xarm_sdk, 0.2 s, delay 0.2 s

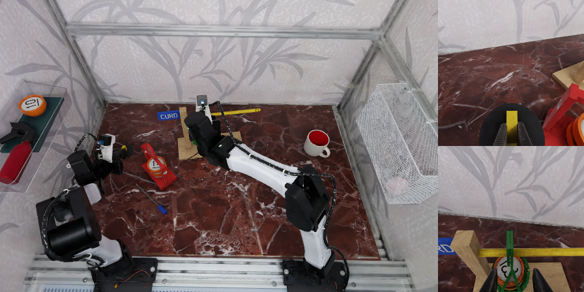R 443 68 262, 93 14 -35, 15 -99 0, 35. L 383 373 131, 90 -27 -34, -29 -96 1, 10. Camera -146 6 945, 57 0 -82, 2 -100 1
right.set_servo_cartesian([442.6, 68.2, 261.6, 179.4, -69.7, 9.1])
right.set_gripper_position(310)
left.set_servo_cartesian([383.5, 373.3, 131.3, 178.7, -69.9, -15.4])
left.set_gripper_position(87)

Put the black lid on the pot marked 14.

right.set_gripper_position(317)
left.set_servo_cartesian([332.7, 340.8, 144.9, 179.5, -69.7, -25.3])
left.set_gripper_position(0)
